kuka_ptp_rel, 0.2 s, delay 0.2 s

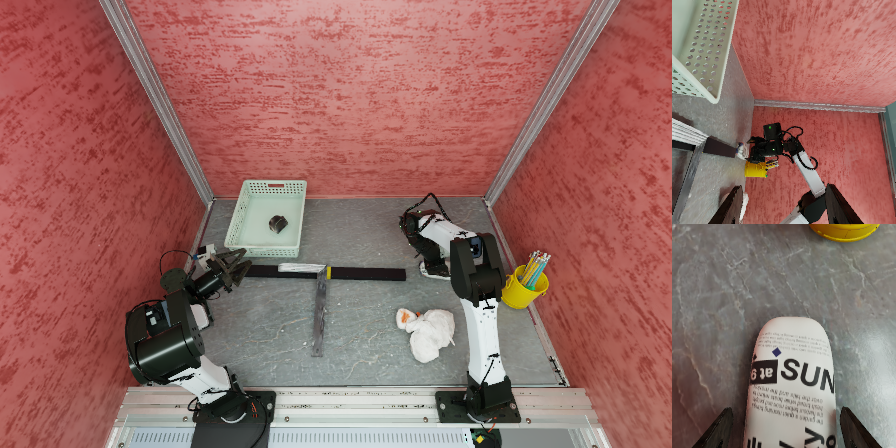R joints 14 134 102 -73 38 115, 402 -312 41, -5 -64 -76, -99 10 -2, 71. L joints 29 93 24 69 75 -90, 336 306 188, 70 -72 0, 1 1 100, 54. Camera -118 47 899, 63 0 -78, 0 -100 0

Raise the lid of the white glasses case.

R: PTP_REL {A1 0.00, A2 0.13, A3 0.18, A4 -0.18, A5 0.06, A6 0.09}
R: GRIP(61.0)
L: GRIP(55.1)
